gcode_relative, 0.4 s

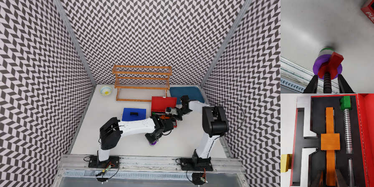R 329 -182 42, 2 57 -82, 100 -5 -1, 22. L 135 -21 98, 5 3 -100, 59 -81 0, 34. Camera -139 46 908, 64 3 -77, 3 -100 -1

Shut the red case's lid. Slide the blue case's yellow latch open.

T1 G91 G1 X-0.6 Y-0.1 Z-0.5 A0.0 B0.0 C0.0 S20.7
T2 G91 G1 X-1.8 Y0.4 Z0.0 A0.3 B1.1 C0.0 S33.5
